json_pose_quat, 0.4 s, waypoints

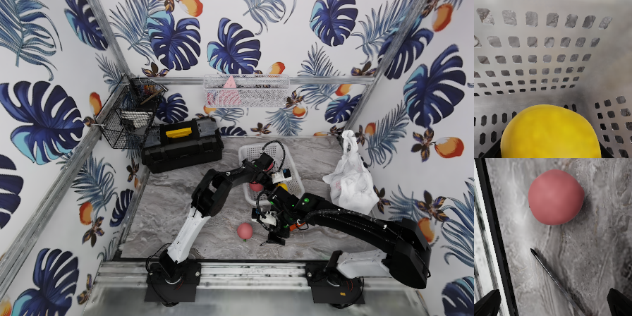R 141 -65 103, 1 37 -93, 98 -18 -6, 94. L 354 -144 35, -11 -73 -67, -99 1 16, 62. Camera -142 59 878, 64 1 -77, 1 -100 0
{"right": {"position": [0.141, -0.065, 0.103], "rotation": [0.140, -0.757, -0.626, -0.124], "gripper": 0.094}, "left": {"position": [0.354, -0.144, 0.035], "rotation": [0.335, 0.666, -0.626, 0.229], "gripper": 0.062}}

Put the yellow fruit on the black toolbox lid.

{"left": {"position": [0.417, -0.059, 0.134], "rotation": [0.209, 0.831, -0.466, 0.218], "gripper": 0.058}}
